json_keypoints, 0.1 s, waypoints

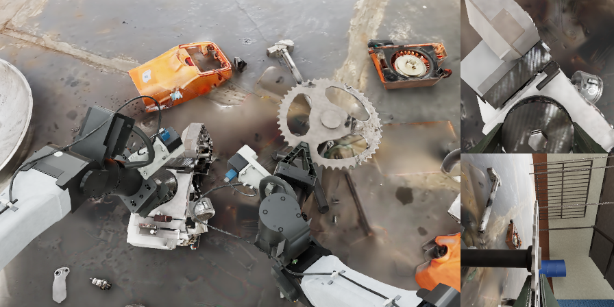R 397 -140 193, 96 -28 -4, 2 -7 100, 9. L 346 124 121, 30 -38 -88, -74 -68 4, 67. Camera 63 -29 800, 47 3 -88, 5 -100 0
{"right": {"points": [282.1, -105.8, 197.3, 396.8, -139.0, 178.1, 397.3, -141.1, 207.3]}, "left": {"points": [309.9, 169.2, 226.4, 313.5, 94.1, 123.2, 377.7, 153.0, 119.4]}}

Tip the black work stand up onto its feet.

{"right": {"points": [289.1, -95.5, 200.3, 402.3, -135.0, 188.2, 402.3, -136.0, 208.2]}, "left": {"points": [320.4, 166.7, 228.8, 329.4, 100.0, 126.7, 369.1, 123.5, 125.4]}}
